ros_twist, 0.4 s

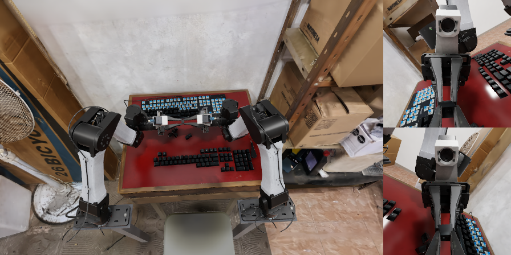R 341 -15 121, -2 100 0, 86 2 51, 14. L 340 13 120, 3 -100 0, -87 -2 -49, 16. Camera -164 -28 853, 54 -1 -84, -4 -100 -1

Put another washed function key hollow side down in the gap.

right_twist: {linear: {x: 0.000, y: 0.000, z: 0.000}, angular: {x: 0.00, y: 0.00, z: 0.00}}
right_gripper: {position: 0.010}
left_twist: {linear: {x: 0.000, y: 0.000, z: 0.000}, angular: {x: 0.00, y: 0.00, z: 0.00}}
left_gripper: {position: 0.029}
